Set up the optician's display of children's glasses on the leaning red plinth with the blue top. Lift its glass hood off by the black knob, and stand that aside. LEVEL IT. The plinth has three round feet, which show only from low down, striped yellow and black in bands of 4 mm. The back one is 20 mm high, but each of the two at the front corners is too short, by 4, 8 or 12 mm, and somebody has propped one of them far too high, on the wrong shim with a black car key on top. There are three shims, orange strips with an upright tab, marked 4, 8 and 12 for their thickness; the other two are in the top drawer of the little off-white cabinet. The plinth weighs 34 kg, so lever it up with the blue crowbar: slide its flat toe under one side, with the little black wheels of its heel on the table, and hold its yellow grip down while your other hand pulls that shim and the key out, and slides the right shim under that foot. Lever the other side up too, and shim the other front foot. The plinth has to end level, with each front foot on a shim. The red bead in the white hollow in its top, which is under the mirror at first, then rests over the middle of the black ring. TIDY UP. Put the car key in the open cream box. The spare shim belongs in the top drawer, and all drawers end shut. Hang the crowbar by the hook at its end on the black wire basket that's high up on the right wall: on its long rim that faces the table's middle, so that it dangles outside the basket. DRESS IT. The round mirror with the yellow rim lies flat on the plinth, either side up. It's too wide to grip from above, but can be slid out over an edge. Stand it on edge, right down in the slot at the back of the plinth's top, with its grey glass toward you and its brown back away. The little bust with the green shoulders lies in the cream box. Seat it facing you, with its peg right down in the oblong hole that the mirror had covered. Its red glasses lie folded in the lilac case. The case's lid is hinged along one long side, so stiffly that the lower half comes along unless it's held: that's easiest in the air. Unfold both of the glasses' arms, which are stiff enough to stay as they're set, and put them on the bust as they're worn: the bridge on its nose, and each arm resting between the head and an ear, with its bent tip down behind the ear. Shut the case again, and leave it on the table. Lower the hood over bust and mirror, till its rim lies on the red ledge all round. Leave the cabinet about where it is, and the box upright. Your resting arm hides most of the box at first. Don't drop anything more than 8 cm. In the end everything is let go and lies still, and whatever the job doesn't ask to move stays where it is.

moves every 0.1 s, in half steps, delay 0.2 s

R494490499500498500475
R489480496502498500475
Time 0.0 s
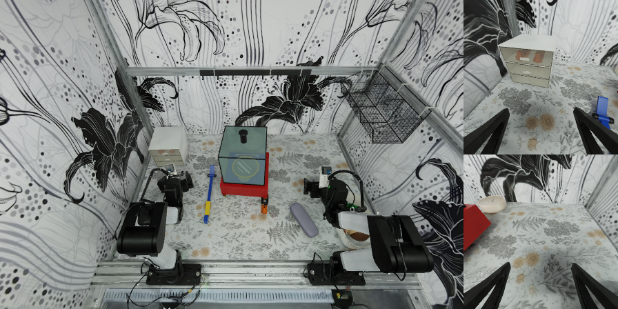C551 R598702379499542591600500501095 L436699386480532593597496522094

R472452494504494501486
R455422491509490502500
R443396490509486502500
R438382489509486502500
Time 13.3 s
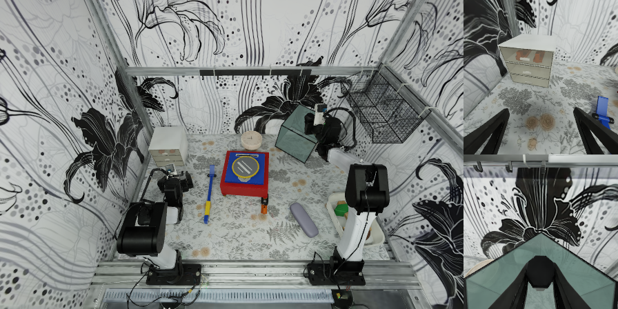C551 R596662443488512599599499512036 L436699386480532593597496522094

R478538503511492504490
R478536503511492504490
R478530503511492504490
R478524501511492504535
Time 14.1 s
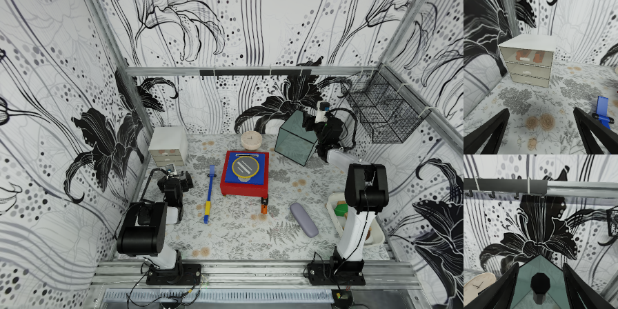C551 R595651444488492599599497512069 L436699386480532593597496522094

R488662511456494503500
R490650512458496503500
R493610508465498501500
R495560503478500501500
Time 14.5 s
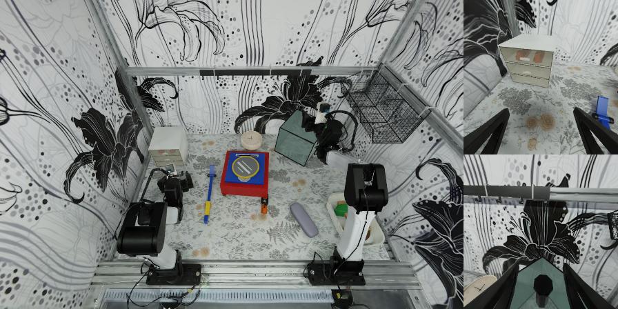C551 R594656443485493599599498515069 L436699386480532593597496522094

R496520499490500500500
R498502498
hold
R502494500
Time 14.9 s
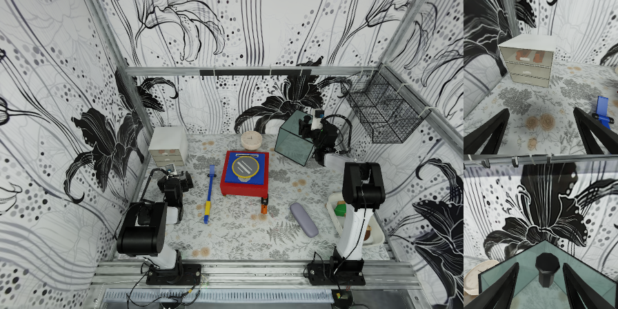C551 R593667444485504599599500515069 L436699386480532593597496522094

R502490500
R502488500
R502488500
R500490500
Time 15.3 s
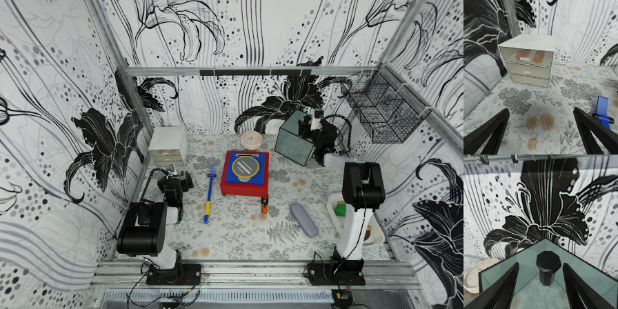C551 R593668444484506599599500516069 L436699386480532593597496522094

R500490500
R500490500
R500490500
R501482485 L497498503496502501460
R504474472 L493498506494502499460
R509454445 L484494512484504499474
R514436423 L478484521477508499495
R514434403503498495466 L471478527467512499500
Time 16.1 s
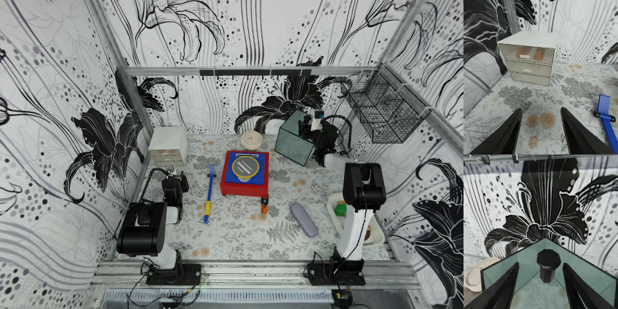C551 R593668442484506599599501516069 L435700385480535592597496522055

R510446396503496493466 L471490525458516497500
R500490384500490482481 L473506518448518497500
R486532376500484471500 L476518511441520494500
R473558373500478461500 L479524509440522495500
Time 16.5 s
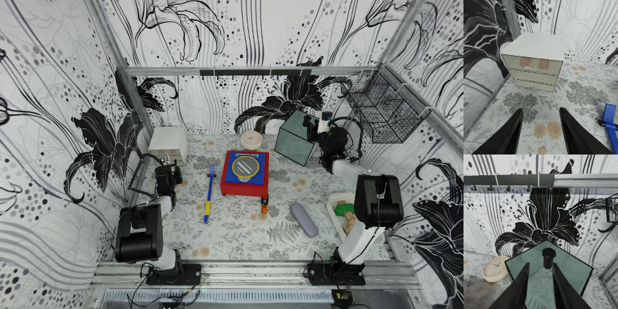C551 R593656426483503598599499517036 L429693392483544588598498521052

R465556375504472454500 L478532505435522493500
R461540386510470451500 L477536499435522491500
R459532394514468450500 L477530497437522491500
R458534409516468450500 L480526492441520492500
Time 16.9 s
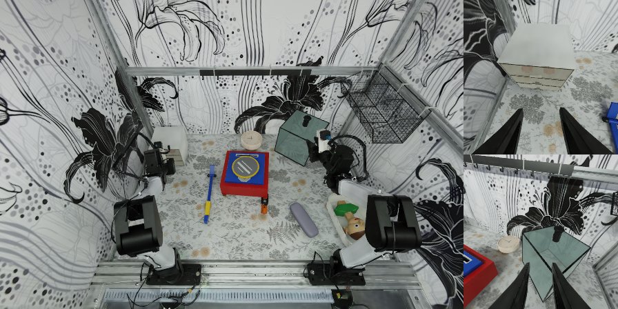C551 R589666405474511596595485528036 L423691398489563577599500514052

R456544419513468448500 L485524489445518491500
R455550426511468448500 L496526480454516494500
R451552425510466449500 L499526478464512493500
R451556423508466449500 L504524472472508494500
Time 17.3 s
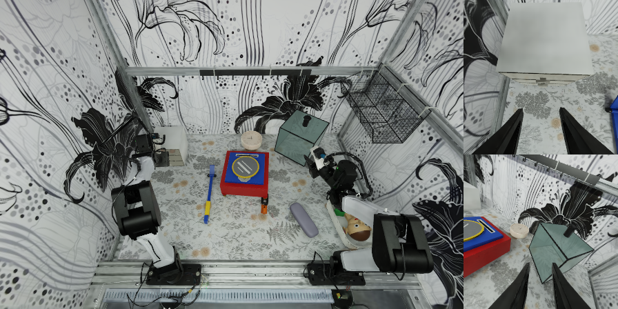C551 R584672391463514592584462540036 L418691402496579561600500506052

R452562420505466448500 L504518479482506494500
R452568420503466448500 L503512485489504496500
R454574420501466449500 L502508489493502497500
R454578420501468449500 L501506494495502497500
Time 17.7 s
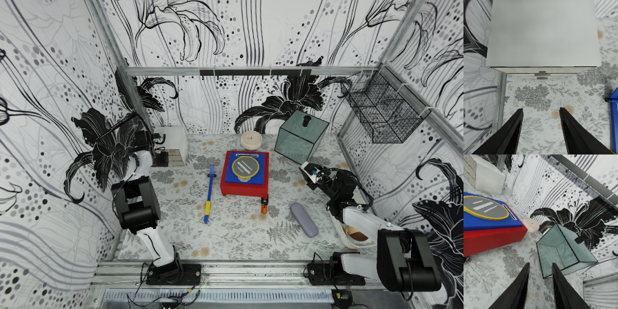C551 R578676380453518587568444548036 L418693400499585553600499503052

R456580419499468449500 L501506496
R458580417499468449500 L502504498
R462580420499470449500
R466584419499472447500
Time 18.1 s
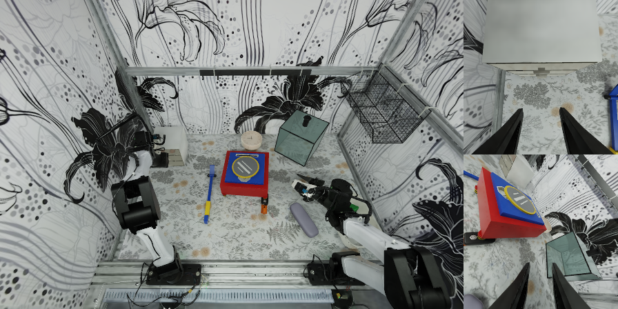C551 R569685367444527578541427555036 L418694399500586551600498503052

R468588419497474447500
R471588420497476446500
R473588422497476446500
R476592434498476443500
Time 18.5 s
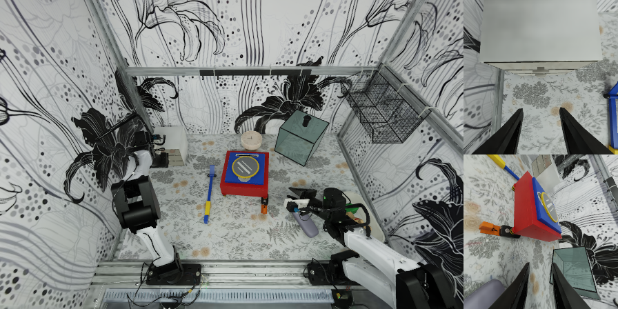C551 R561692355438538569514419557036 L418694398501587550600498502052

R478596443500476441500
R475598469501476436500
R473596489502474434500
R483578508505480446500
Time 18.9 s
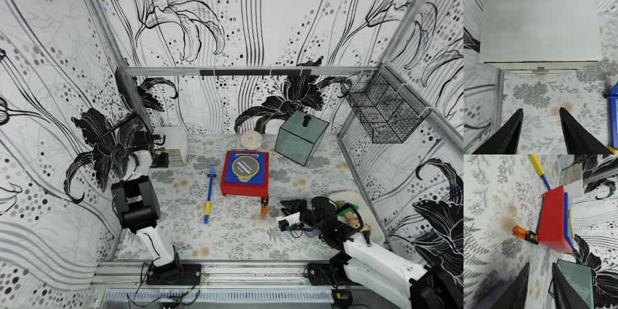C551 R553701344438551560484417554036 L418694399501587550600498502052

R486536521512484463500
R490498522517490482500
R492490518512494491500
R496494511507498494500
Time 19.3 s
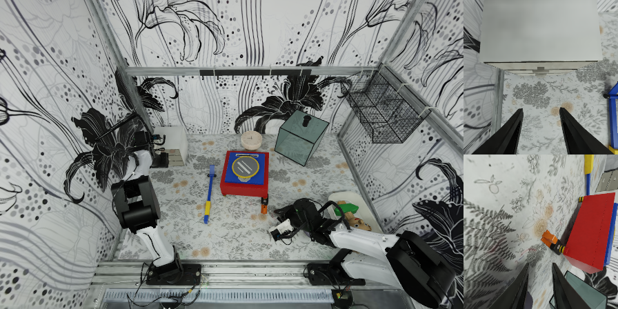C551 R551715342448568551456427553036 L418694399501587550600498502052

R499500506
R499500504
R499500504
R499500504
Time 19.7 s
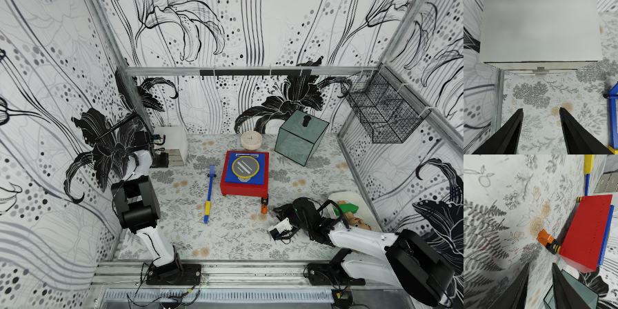C551 R550714343449567553454426550036 L418694399501587550600498502052

hold
hold
hold
hold
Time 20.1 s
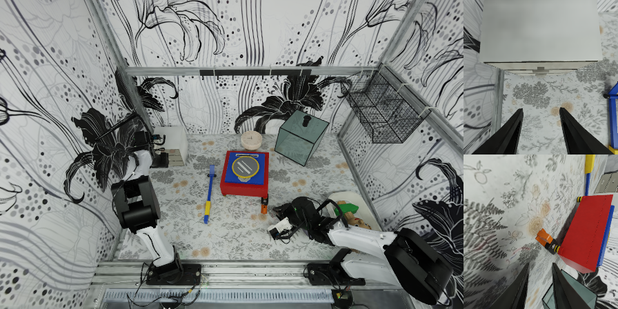C551 R550714344449568553453426549036 L418694399501587550600498502052

R506500499497502503500 L498504519
R512496497493506506500 L498510537
R530490496484516512500 L498516558
R546482494476524520500 L501522563
R561478489465534526500 L501520561
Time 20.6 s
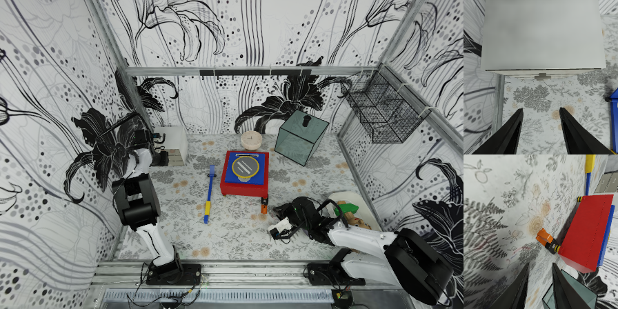C551 R551713344449568554454426550036 L417695402501586550600498502052

R566480482455536530500 L504518558
R568484475448538534500 L508512535
R569488469444538534500 L507508515
R568490463440538537500 L507506496494496501500
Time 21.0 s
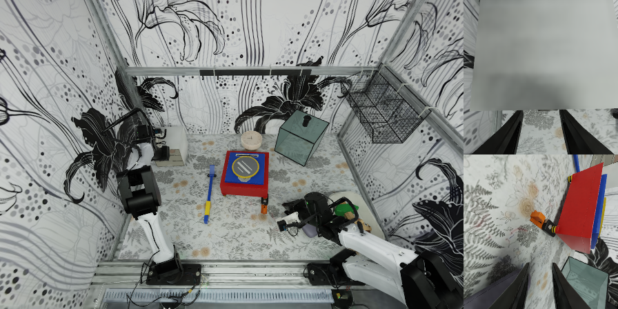C551 R559708346451567556470427561036 L416697412501586551600498501052

R563490460441536539500 L507504496
R561488458441536539500 L507504496
R556486457443534541500 L509506496
R552484458444534543500 L507506496496498501465
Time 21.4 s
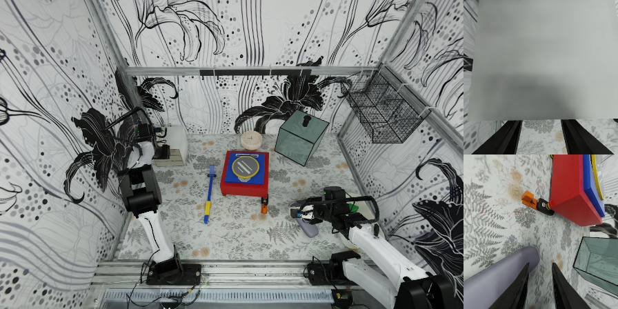C551 R575703347454571553502441581036 L416698414501586551600498502052

R550484459444534545500 L503504497498498500465
R546480457446534546500 L500504482498498500481
R544478458448534546500 L496504464498498500492
R538478457454532543500 L499504437498498500491
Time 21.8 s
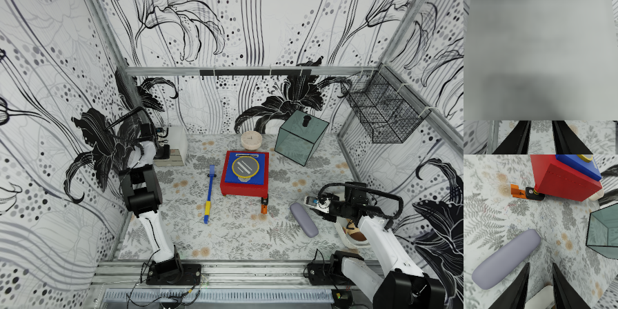C551 R588699346455575549531462587036 L417698414501586550600498502027

R530476461460528541500 L500506412498498500491
R513482465467520536500 L503506399
R499486467474512530500 L503506399
R486490472483506524500 L501506400
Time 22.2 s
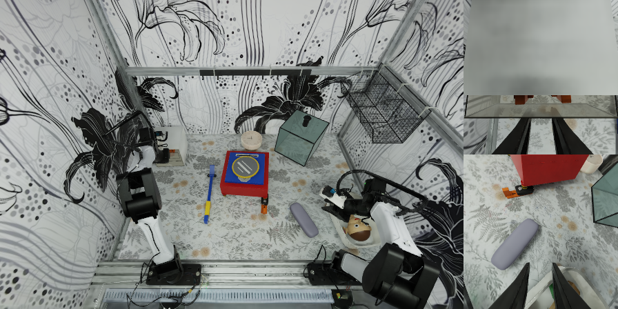C551 R599696344452577543553486584036 L418698406500586551600498503027

R480492476488502519500 L501506400
R481494479491502516500 L502506412
R482494483493500514500 L500506422
R483494487495500513500 L499504449
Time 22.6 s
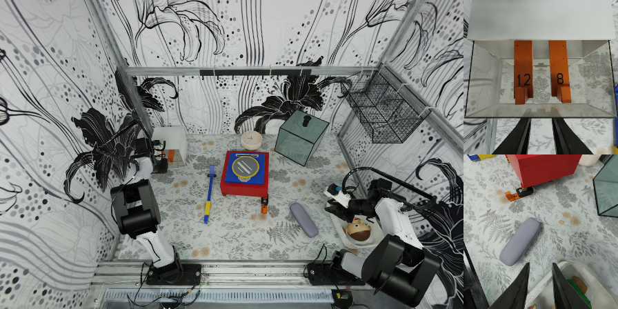C551 R600695342450577540557495582036 L419698392500586551600498504027

R485494487497500513500 L499504465
R488494490496502511500 L497504478
R490496492498500509500 L497504478
R493498495 L495504478
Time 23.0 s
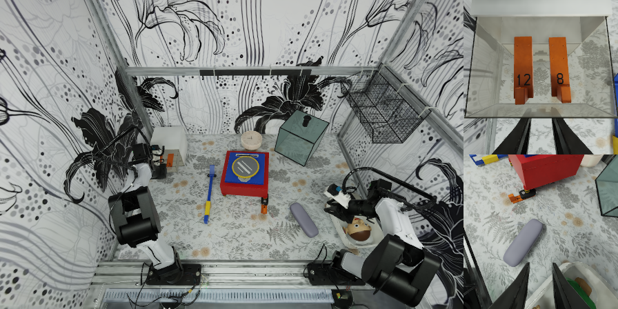C551 R599695341447576539557498582036 L419698387500586551600498504027

L496504482
L497504488
L500504492
L501504494
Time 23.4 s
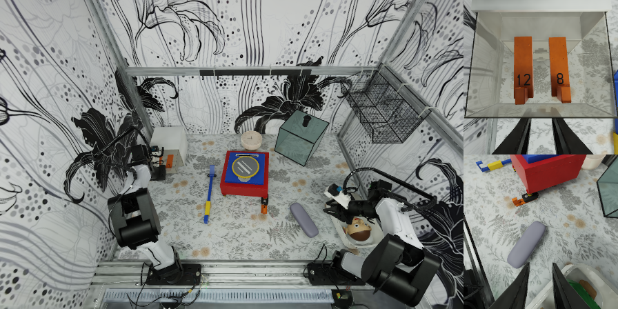C551 R598694340445574538557500582036 L419698385500586551600498503027

L501504496
L502504498
L502504498
L502504498
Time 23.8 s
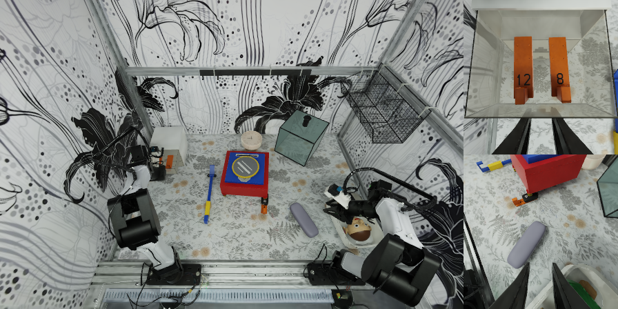C551 R598694340444574538557500582036 L418698385500586551600498503027

L502504498
L502504498
L502504498
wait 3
L500504498498500500519
L500502498498500500519
L500500500498500500514
L499488515506502501500
L498484521508502500500
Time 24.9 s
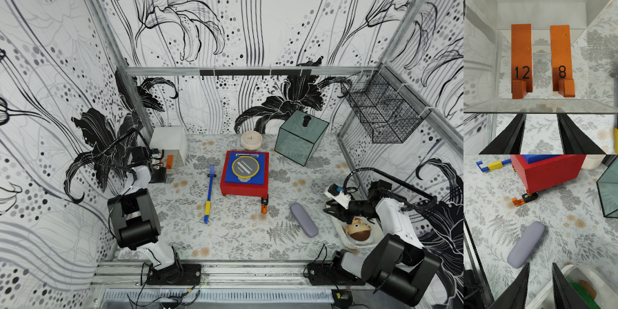C551 R598694340444574538557500582036 L419700382500588547600498504043

L498484521508502500500
L497476515508502500500
L500468508508502500500
L502444489506502499500
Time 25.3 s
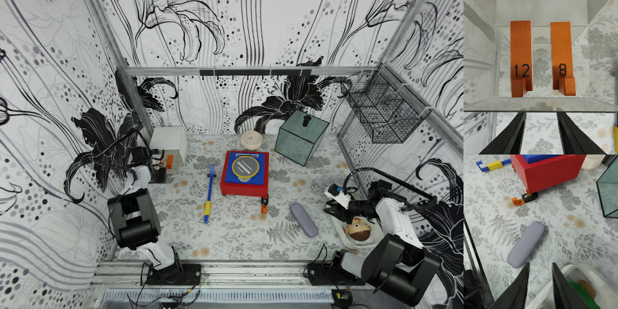C551 R598694340445574538557500582036 L419700382500589546600498503043

L502422473
L505384474502500500492
L510360481500500498492
L520362500489500496494
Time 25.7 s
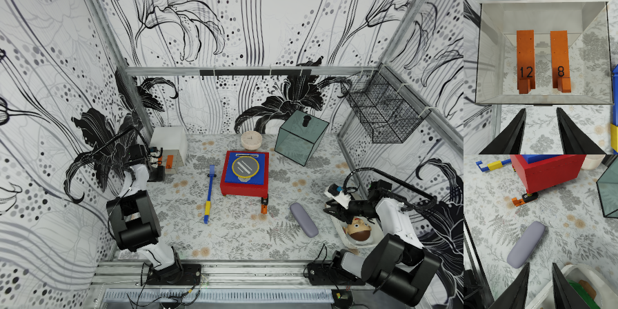C551 R598694340445574538557500582036 L418694381499588548600499503042

L529378504476498495500
L536434515458496493500
L545488517443494490500
L540552506438490489500
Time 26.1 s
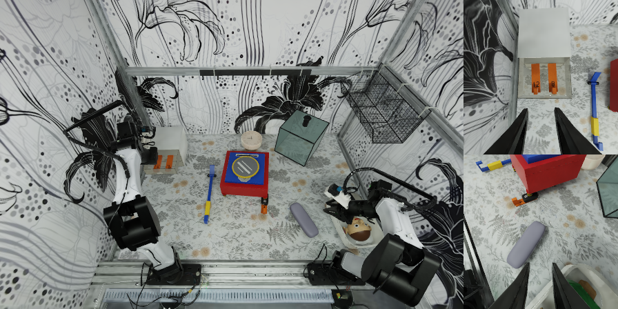C551 R598694340445574538557500582036 L418667387497586551600502502037

L533584491443488492500
L524584478452488494500
L514566481469490497500
L508548488482490500500
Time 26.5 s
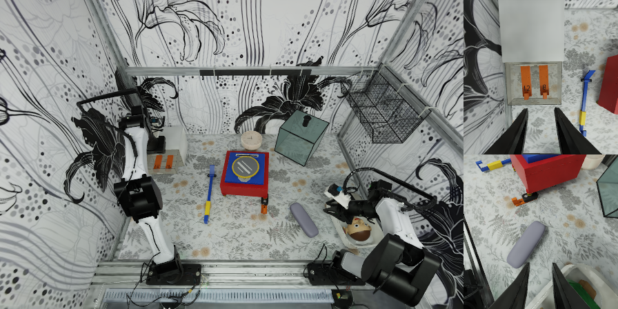C551 R598694340445574538557500582036 L424672394501595530600498502037

L504540489490492500500
L505538493492494502500
L504530499494496501500
L504522501
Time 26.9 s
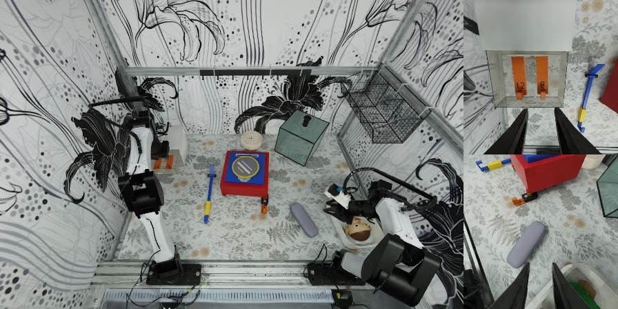C551 R598694340445574538557500582036 L425680393502598520600497505037

L504516499
L503522497496496501500
L505524495496496499500
L505524497496496499500
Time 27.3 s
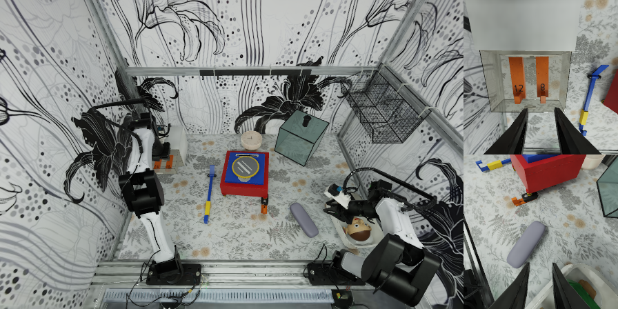C551 R598694340445574538557500582036 L425683393501598520600498505037

L505522497496496501500
L505514497
L505512495
L505508495
